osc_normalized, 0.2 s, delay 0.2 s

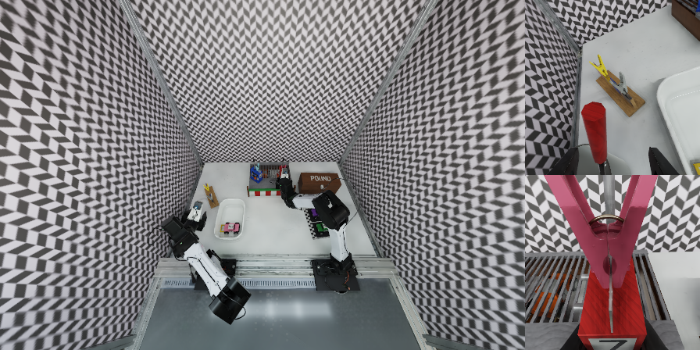R 504 -65 119, 96 1 -27, 1 -100 0, 34. L 219 395 190, 89 4 -46, -14 -92 -35, 56. Camera -112 59 896, 63 1 -77, 0 -100 -1

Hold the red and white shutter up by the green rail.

[-0.015, 0.002, 0.011, 0.000, 0.000, 0.000, -0.21, 0.033, 0.000, -0.018, -0.001, 0.003, 0.006, -0.05]
